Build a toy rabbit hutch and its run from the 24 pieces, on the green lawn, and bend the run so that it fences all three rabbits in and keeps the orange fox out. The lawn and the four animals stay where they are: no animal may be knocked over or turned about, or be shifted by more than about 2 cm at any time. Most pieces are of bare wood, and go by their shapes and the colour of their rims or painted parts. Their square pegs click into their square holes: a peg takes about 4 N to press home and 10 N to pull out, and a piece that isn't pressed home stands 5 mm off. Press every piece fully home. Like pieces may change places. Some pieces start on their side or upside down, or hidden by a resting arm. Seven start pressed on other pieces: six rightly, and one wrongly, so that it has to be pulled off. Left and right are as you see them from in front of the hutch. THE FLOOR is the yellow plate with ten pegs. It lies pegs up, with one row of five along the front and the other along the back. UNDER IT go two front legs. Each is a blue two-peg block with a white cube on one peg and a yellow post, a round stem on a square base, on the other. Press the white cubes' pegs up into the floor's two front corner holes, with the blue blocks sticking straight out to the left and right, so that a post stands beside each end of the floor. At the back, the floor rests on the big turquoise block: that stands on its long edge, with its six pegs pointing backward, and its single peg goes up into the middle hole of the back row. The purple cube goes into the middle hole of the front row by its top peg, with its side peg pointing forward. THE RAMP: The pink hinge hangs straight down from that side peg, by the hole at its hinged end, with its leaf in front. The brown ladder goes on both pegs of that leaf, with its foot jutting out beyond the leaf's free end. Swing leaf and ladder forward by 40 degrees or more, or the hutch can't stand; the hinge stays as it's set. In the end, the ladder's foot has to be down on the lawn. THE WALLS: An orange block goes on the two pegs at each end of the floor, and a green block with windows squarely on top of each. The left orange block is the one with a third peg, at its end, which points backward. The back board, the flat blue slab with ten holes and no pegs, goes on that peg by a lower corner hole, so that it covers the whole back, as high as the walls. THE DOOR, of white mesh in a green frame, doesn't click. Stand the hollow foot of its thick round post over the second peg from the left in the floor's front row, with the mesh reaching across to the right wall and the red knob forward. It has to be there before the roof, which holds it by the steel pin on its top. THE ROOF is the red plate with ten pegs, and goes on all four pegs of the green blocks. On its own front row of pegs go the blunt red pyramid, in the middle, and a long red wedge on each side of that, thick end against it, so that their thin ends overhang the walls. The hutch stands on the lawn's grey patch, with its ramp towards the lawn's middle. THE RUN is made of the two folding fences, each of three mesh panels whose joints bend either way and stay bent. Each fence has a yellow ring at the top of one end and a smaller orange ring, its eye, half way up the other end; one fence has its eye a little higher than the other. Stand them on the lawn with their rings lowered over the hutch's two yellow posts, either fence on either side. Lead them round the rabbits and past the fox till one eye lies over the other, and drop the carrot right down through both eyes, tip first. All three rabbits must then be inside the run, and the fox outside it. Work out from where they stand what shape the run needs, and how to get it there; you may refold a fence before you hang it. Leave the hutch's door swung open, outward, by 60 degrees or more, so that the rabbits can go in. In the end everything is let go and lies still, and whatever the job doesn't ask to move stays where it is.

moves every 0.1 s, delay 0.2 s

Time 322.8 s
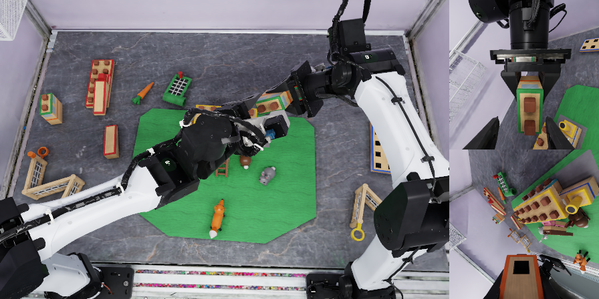C567 R524664347425564516542565437031 L518652334564526572543566438051

R573536508547457460490 L416551481472478517500
R580539505542451456490 L404547482471475515500
R580540503537447455490 L400540483472473512500
R578541501528443456490 L403535483473472509500
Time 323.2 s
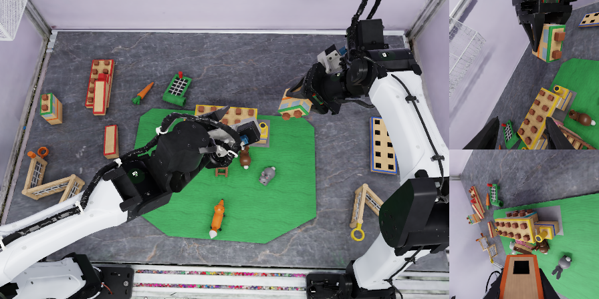C567 R543671351442578524577562486031 L496657329547545575546560435051

R577541502522440457490 L406533481474473507500
R576540502516437459490 L411532479473474504500
R576537501511435460490 L416531478472476500500
R574534499504434464490 L422530477471477495500
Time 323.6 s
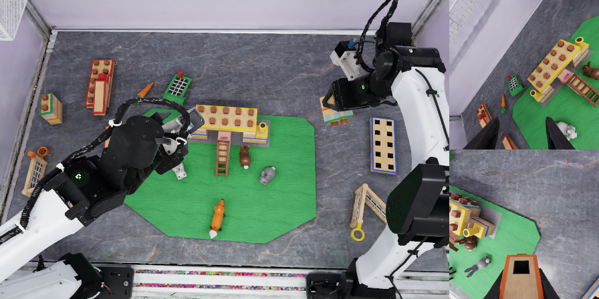C567 R566682353466592522588522542031 L467659328524561576563550440051

R573533498499434467490 L427527476471478491500
R567532499494440473490 L431522477473478487500
R561532498490446477490 L434517478475479484500
R548527497489459483490 L432514480478478483500
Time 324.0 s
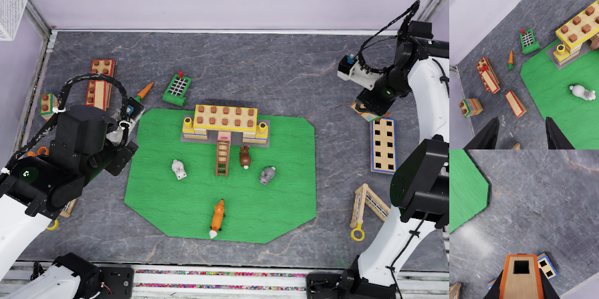C567 R589691357488598514552494585031 L439664325507576565581533452051

R538523494488468488490 L431513482480478484500
R522522489490480493490 L433515484482478485500
R511522486491488496490 L435516487483479485500
R504518485492493498490 L447514488486483485500
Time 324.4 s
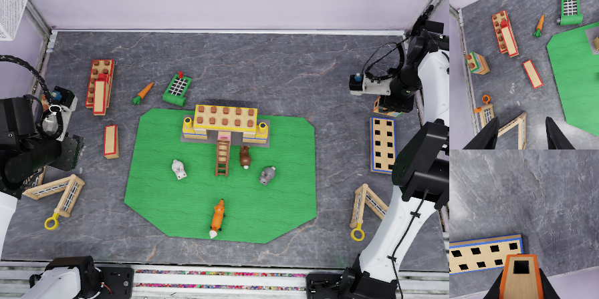C567 R603698360500600507520493598031 L411666323498584554597515479051

R501516486493496499490 L457512490488486486500
R501512488494498499490 L481509492492494489500
R500512487494499500490 L497507494494499492500
R500511487494499500490 L507506495495502493500
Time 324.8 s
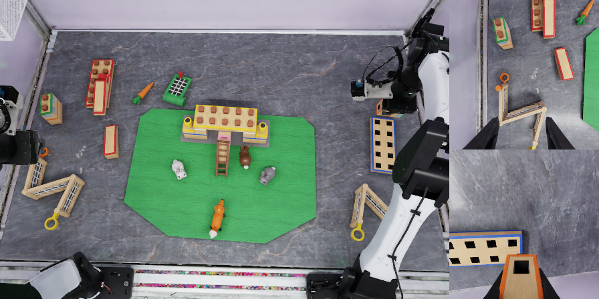C567 R604700359501600506515494599031 L393668322495589545600506499051

R500511487493499500490 L508505496496502494500
R500507489495499500490 L507504497496502495500
R500505492496500500490 L506505497496502495500
R500504492496500500490 L505504497496501496500
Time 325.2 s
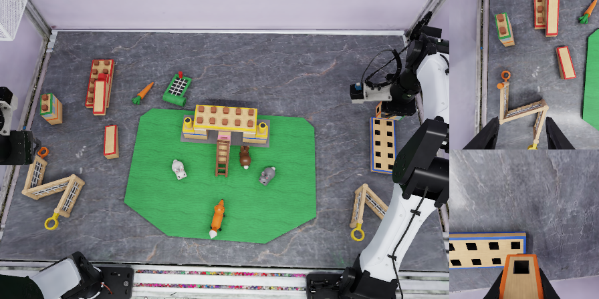C567 R604702358501600504514496599031 L392669321497590544600503499051

R500502495 L503504497497501497500
R500501497 L502502498
R500501498
hold
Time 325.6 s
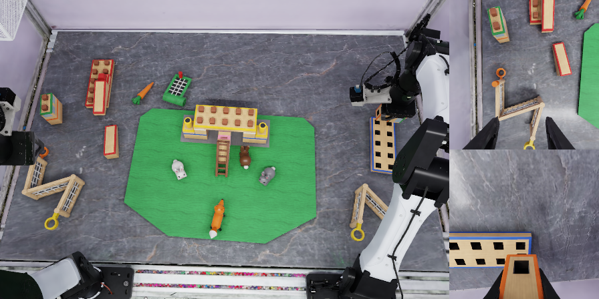C567 R603702356501600501514499599031 L394670320501591541600500498051

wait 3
R500504502
R501508502500501502490
R501511502
R501512502
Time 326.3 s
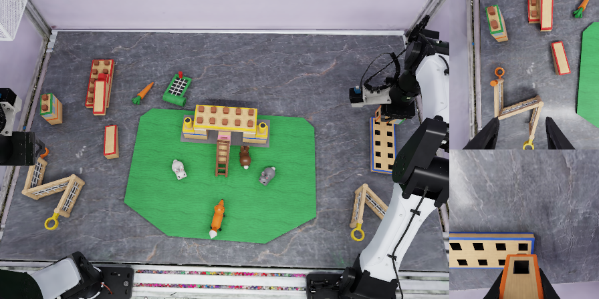C567 R603703355501600499514501599031 L394670320502591541600499497051

R499510503
R498510504
R498507505
R498505505503500501490
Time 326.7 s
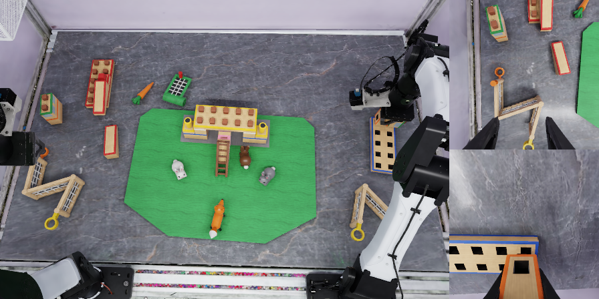C567 R604706355500600498515502599031 L394670320502591541600499497051

R498503505503500501490
R498502505
R498501505
R498501505
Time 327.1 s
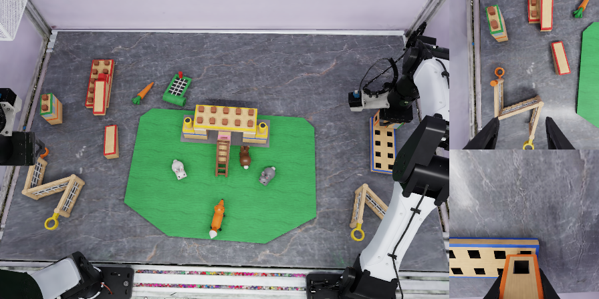C567 R604708355500600498515502599031 L394670320502591541600499497051

R498500505
R498501505
R498501504
R498501503
R498501502
R498500501
R498500501
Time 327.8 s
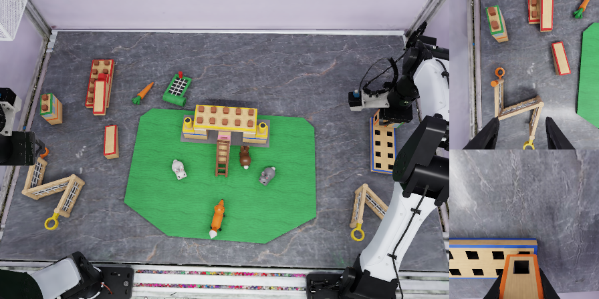C567 R604708355500600499515501599031 L394670320502591541600499497051

hold
hold
R500498498
R500498498
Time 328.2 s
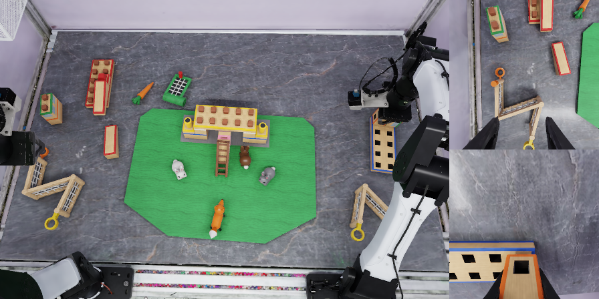C567 R604708356499600501515499599031 L394670320501591541600500497051

R500498498
R500498498
R500498498
R500501498
R500503498
R500507497498500500490
R500511496
R500518492495500500490
R499524490493500501490
R499521491494500501490
R499521491494500501490
R500511495497500500490
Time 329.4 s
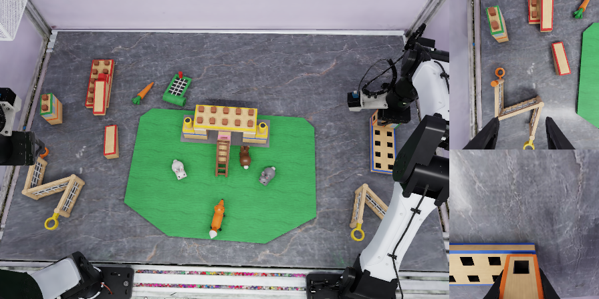C567 R604710356499600500515500599031 L394670320501591541600500497051

R500502500500500499490
R500502500
R501502500
R502503499
R502503499
R501503500
R501503500
R501503500
R502503499
R502503499
R501501500
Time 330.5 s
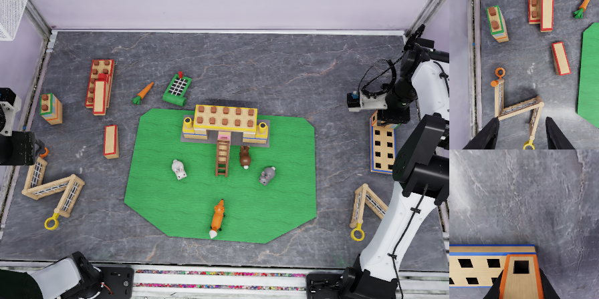C567 R604710356499600500515500599031 L393670320501591541600500498051

R501501500
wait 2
R501490500 L515495505504493495500
R500478500 L531490510509486490500
R495466500503510499490 L554481518515480482500
R489456500506520498490 L570475522519478476500
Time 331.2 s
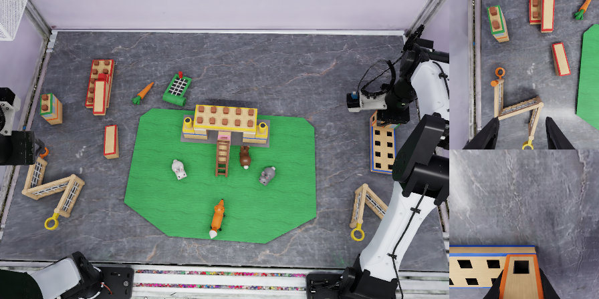C567 R604710356500600500515501599031 L396669322502590543600497502051

R480445503514536499490 L577472525520479471500
R471432508522547498490 L579472526519482467500
R464427511528551501490 L580472526517485464500
R464429514531552503490 L581470526515488462500
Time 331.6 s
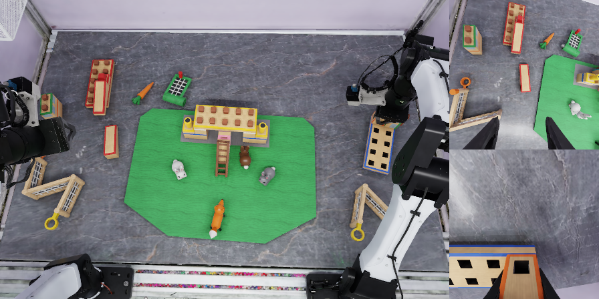C567 R600703355503600504539495592031 L420661327514579559596474513051

R466438512530551508490 L581468526512490460500
R468444510530550512490 L580466525510492459500
R468446511530549516490 L580466524506495457500
R467444511531547518490 L581468524502498456500
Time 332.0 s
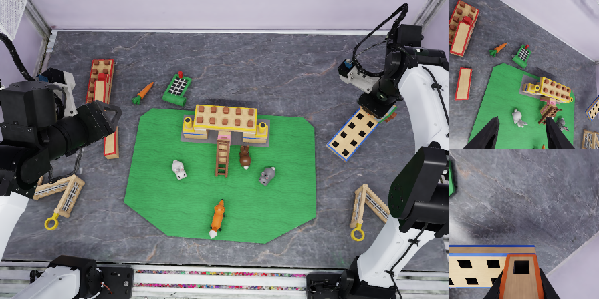C567 R587688355508597525576478561031 L448652333537563568579440513051

R467441513533546522490 L583471521497503455500
R467441513533544525490 L586469516494507455500
R467441513533543529490 L584470513490510458500
R467441514533541532490 L582469510488512461500
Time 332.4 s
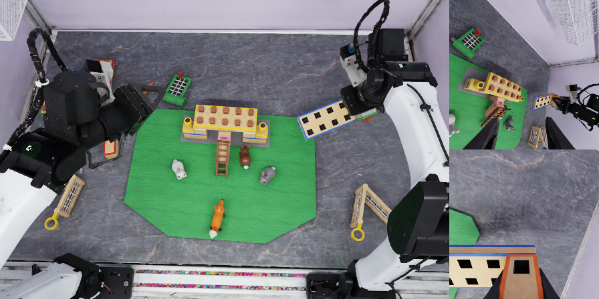C567 R575679355509590542596481520031 L473647338559548565551416516051

R467441514533539535490 L570472509490512468500
R467440514533537538490 L559477507491511475500
R467438515533535540490 L541480503494508482500
R467436515533533543490 L528481500497506487500
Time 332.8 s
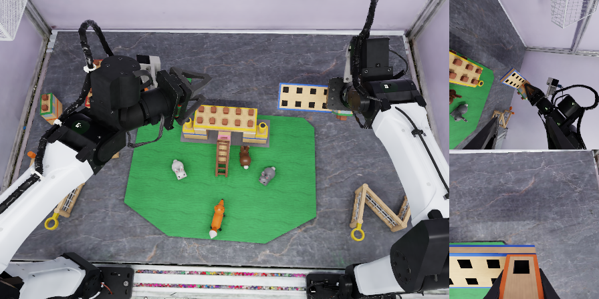C567 R565672355506582556599502486031 L493644342576538553529408525051

R467435514532531546490 L516483496500504491500
R468433514531529548490 L511485495501504493500
R468432513530527550490 L509489496502503495500
R468431512530525552490 L509490496502503496500
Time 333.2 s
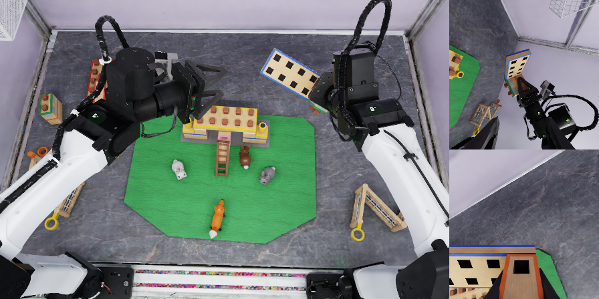C567 R553664355499569573580544460031 L500642343581533548520407530051

R468432510528522553490 L508491496502503497500
R469431509528520554490 L508492496502503497500
R471433508526517553490 L507493496502503498500
R473437506524514551490 L505495498
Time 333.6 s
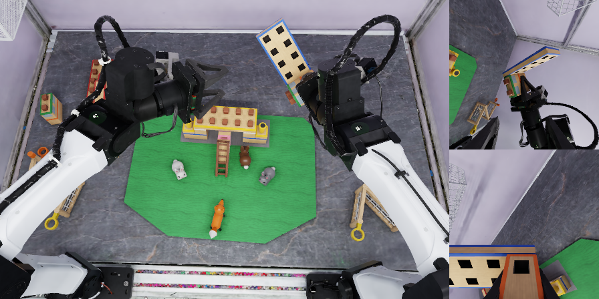C567 R544659356491556583550574455031 L500641342582532548518406530051

R477440505522511546490 L503497500
R480441504522509542490 L502500501
R484455502518507534490 L506503504
R488469500514505527490 L511506507
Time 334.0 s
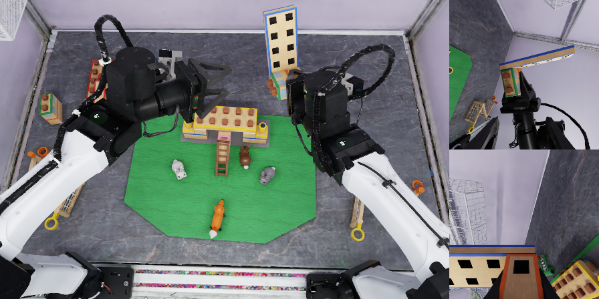C567 R535657357484542589511591459031 L502639342584529546517406528051

R493468500513504520490 L518508512
R497462502513503515490 L522510515
R498454505515503512490 L524510519
R498453505515502509490 L525510520500497500500
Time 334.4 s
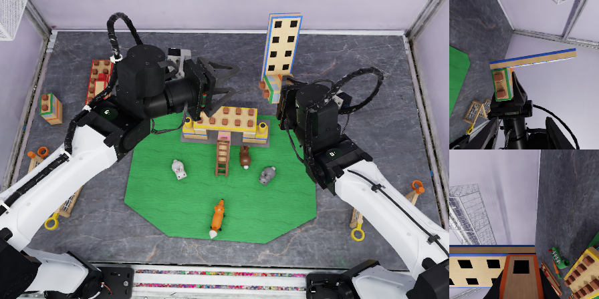C567 R532661356481538591491591460031 L508641344585529544518406528051

R499455504514502508490 L515505516501496500500
R499457504513501507490 L505502510501496500500
R499460503512501506490 L498499506501496500500
R499465503510501505490 L496497505501497500500
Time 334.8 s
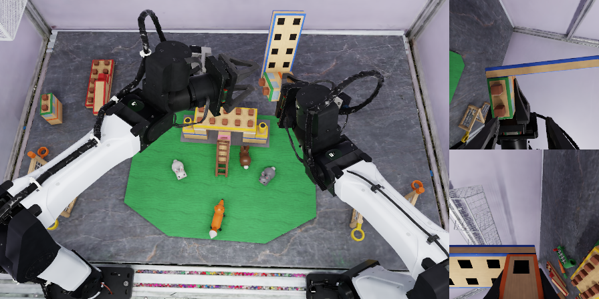C567 R531657356481534592488592464031 L515644347585530543518406529051

R498474503508500504490 L496499504501497501500
R498483503505500502490 L496499504
R499492502 L496500503
R499498501 L497500502
